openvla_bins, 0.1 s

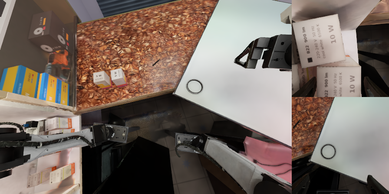R 319 -103 272, 13 -18 97, 99 11 -11, 93. L -496 210 509, 2 -12 99, 99 -15 -3, 77. Camera 567, -7 -29 -95

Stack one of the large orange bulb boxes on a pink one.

128 128 128 128 128 128 255 127 128 128 128 129 128 198
